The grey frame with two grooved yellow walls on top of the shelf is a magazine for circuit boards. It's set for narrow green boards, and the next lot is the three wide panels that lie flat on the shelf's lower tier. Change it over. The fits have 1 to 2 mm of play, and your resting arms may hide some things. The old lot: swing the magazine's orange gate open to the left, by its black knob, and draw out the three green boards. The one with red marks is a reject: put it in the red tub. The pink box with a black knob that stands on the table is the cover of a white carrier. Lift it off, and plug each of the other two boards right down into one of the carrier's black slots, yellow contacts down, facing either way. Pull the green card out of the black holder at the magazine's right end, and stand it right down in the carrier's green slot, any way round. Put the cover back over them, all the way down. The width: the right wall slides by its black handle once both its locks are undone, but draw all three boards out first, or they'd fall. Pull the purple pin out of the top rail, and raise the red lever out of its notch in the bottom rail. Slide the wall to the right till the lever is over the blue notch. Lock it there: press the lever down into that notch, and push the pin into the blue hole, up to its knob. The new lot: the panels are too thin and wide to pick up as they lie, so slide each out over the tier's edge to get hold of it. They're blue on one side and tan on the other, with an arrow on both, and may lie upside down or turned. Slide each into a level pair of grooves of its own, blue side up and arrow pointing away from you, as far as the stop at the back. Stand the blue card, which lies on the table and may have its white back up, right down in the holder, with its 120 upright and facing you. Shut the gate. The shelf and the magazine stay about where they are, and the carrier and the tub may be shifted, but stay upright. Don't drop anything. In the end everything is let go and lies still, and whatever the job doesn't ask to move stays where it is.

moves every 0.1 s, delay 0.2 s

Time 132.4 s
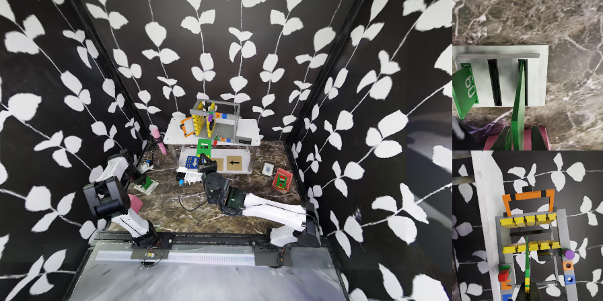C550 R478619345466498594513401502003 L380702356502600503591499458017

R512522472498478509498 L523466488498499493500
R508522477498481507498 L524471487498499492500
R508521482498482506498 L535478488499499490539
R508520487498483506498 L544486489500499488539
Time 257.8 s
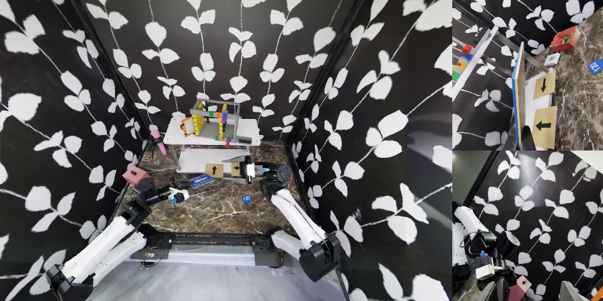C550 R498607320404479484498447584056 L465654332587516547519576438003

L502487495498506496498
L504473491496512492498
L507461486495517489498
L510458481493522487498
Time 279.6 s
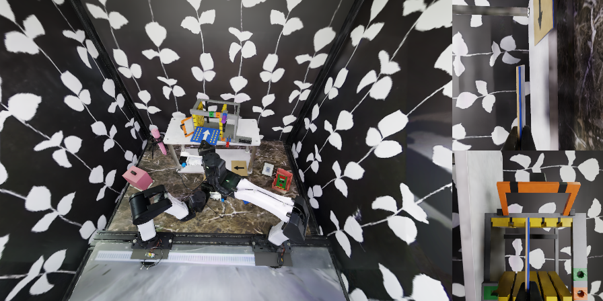C550 R476619366471500596501400500003 L486694358538514591497599486003

L494493487
L494494487
L495494487
L495494489
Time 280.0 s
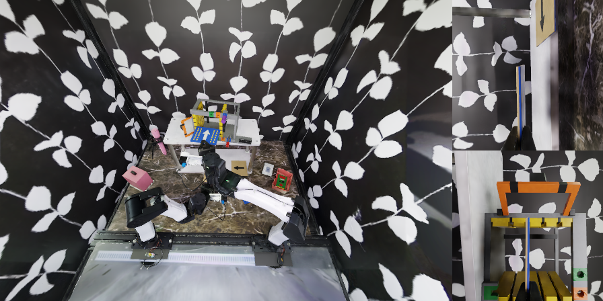C550 R476619366471500596501400500003 L486693355538514591498599486003

L495495492
L494496494
L494497495
L495497495
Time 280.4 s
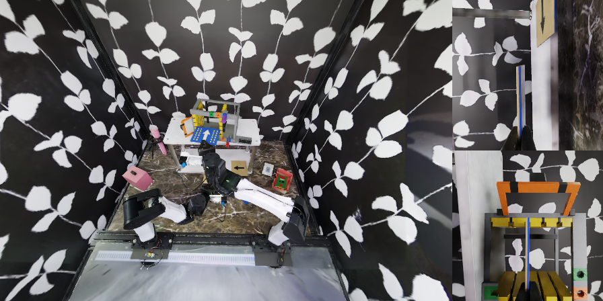C550 R476619366471500596501400500003 L486692353538514592498599486003

L496496495
L497496496
L498497498
hold
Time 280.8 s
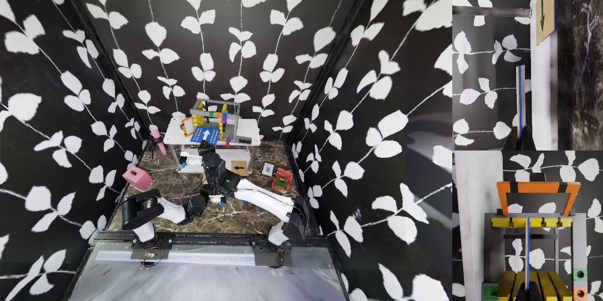C550 R476619366471500596501400500003 L485691352537514592499599485003

hold
hold
hold
hold
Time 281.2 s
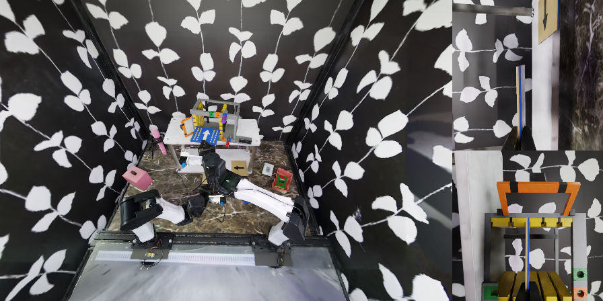C550 R476619366471500596501400500003 L485691352537514592500599485003

R500500501
R500500502
R500500504
R501500506
R501500505
R501500503
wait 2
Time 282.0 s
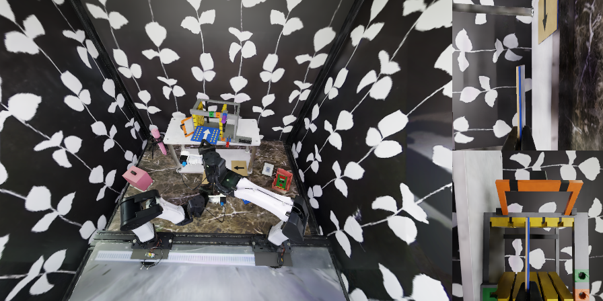C550 R476619367471500596501400500003 L485691352537514592500599485003

R501500504500500500509
R501500506
R502500512
R503500516
R503500519
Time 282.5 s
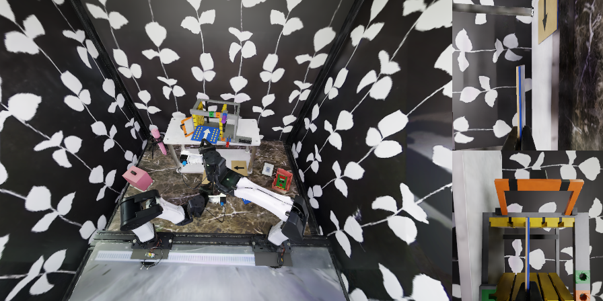C550 R476619368471499596501400500003 L485691352537514592500599485003

R504500520
R504500520
R504501521
R503501521
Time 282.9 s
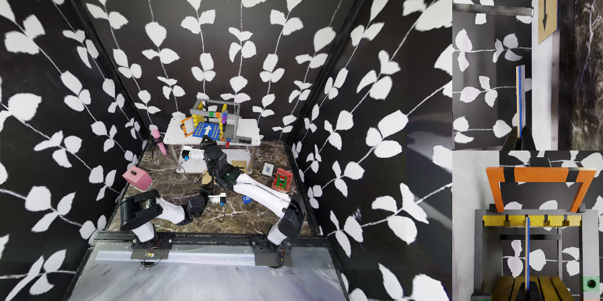C550 R478619374472499596501400500003 L485691352537514592500599485003

R503501521
R503500519
R502500516
R502501513
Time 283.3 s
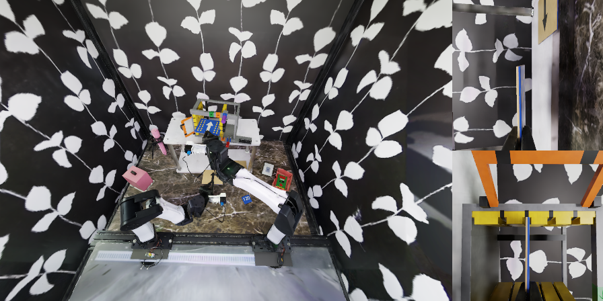C550 R479619382472499596501400500003 L485691352537514592500599485003

R501501508
R501501507
R500501507
R501501509
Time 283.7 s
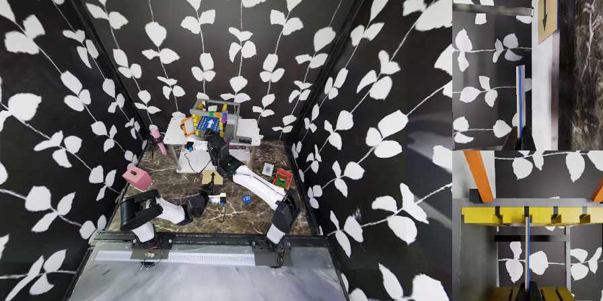C550 R480619386471499596501400500003 L485691352537514592500599485003

R501501510
R501501509
R500501505
R500501502
